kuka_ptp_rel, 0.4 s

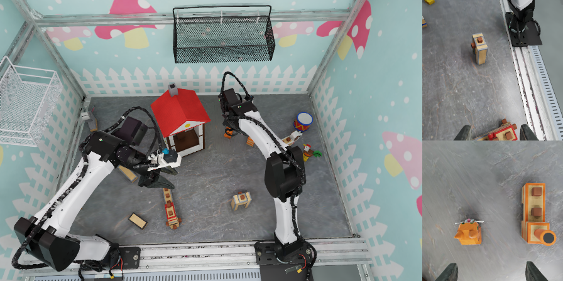R joints 22 120 107 -56 20 48, 474 -173 126, 43 -19 -88, -48 -88 -5, 62. L joints -27 82 84 -77 48 60, 188 71 263, -19 -74 -65, -98 12 15, 43. Camera -105 -27 986, 51 -3 -86, -3 -100 2

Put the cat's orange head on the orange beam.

R: PTP_REL {A1 0.92, A2 10.19, A3 15.69, A4 -9.82, A5 -3.51, A6 0.30}
R: GRIP(63.4)
L: GRIP(42.8)
